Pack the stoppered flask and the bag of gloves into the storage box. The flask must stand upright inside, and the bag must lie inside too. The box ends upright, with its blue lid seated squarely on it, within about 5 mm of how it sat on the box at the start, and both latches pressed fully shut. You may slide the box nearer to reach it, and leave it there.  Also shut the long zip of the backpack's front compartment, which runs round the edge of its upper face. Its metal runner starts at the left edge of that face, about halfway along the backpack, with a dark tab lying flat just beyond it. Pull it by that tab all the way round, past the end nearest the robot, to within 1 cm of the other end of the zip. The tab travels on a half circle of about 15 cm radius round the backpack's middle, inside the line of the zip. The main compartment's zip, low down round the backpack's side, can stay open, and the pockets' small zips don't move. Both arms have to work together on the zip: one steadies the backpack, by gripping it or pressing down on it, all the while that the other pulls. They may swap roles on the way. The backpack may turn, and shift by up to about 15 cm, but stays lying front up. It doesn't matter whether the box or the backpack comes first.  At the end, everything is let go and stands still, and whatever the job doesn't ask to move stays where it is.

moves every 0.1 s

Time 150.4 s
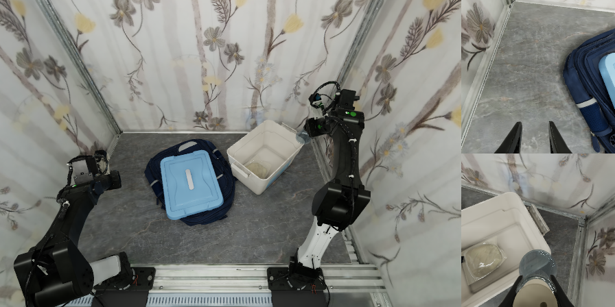C550 R573651406486572568596494526028 L380686369487571569598500519030

R468501496496503500500
R470500495496504500500
R471501494495505500500
R468501495495505500500
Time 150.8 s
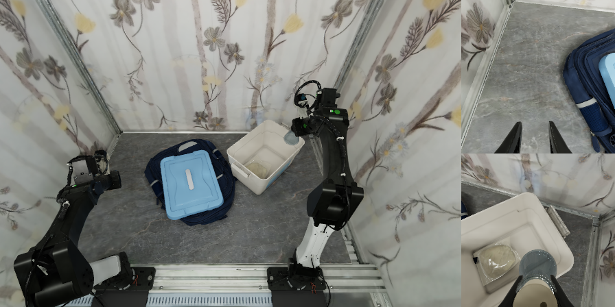C550 R561653406485575564596496527028 L380686369487571569598500519030

R472499496496504500500
R477498497497504500500
R484498499497505499500
R486501500497505499500
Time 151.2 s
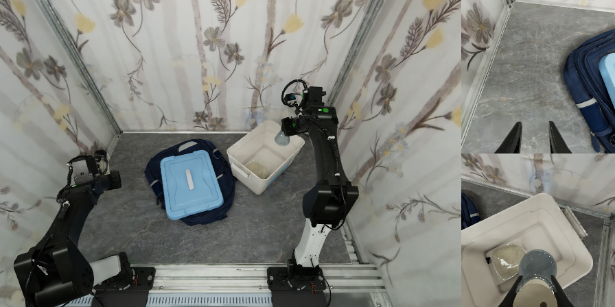C550 R552652405484577562596498527028 L380686369487571569598500519030

R484503501497504499500
R488507501496503499500
R492508502496503499500
R494507503497503499500
